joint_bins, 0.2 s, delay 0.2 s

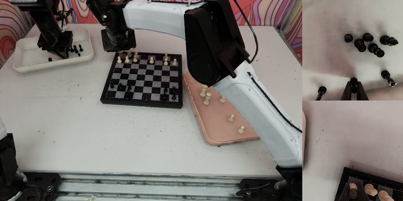R joints 48 151 137 -41 23 28, 474 120 66, 65 13 -75, 20 -98 1, 11. L joints 2 124 92 -45 0 0, 463 325 27, 22 2 -97, 5 -100 -1, 7. Camera -141 -8 483, 66 2 -75, 3 -100 0

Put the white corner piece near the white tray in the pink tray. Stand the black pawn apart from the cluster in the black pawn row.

124 106 92 140 124 126 19 115 114 116 127 129 128 7
